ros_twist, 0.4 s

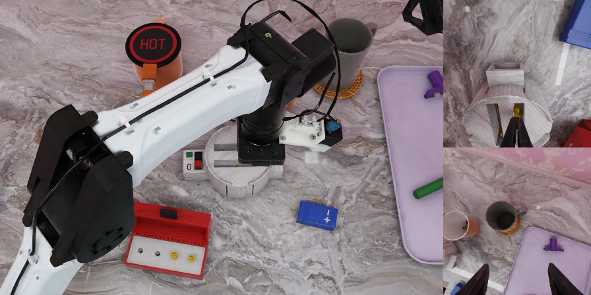R 438 -270 260, 52 18 -84, 33 -94 1, 64. L 304 -39 81, 1 0 -100, -100 2 -1, 3. Camera -5 1 723, 45 2 -89, 1 -100 -2

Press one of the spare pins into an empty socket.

right_twist: {linear: {x: 0.000, y: 0.000, z: 0.000}, angular: {x: 0.00, y: 0.00, z: 0.00}}
right_gripper: {position: 0.064}
left_twist: {linear: {x: -0.004, y: 0.003, z: -0.001}, angular: {x: 0.00, y: 0.00, z: 0.00}}
left_gripper: {position: 0.000}
